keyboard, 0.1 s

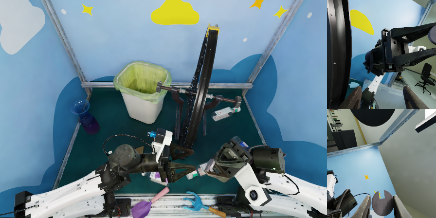R 129 364 122, -74 -56 -37, 44 -82 36, 32. L 95 460 172, 98 -22 0, -9 -40 -91, 58. Camera 870, 3 79 62, 100 -3 0

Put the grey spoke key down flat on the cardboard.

R> x4 L> a6 r12 k1 e5 j1 x1
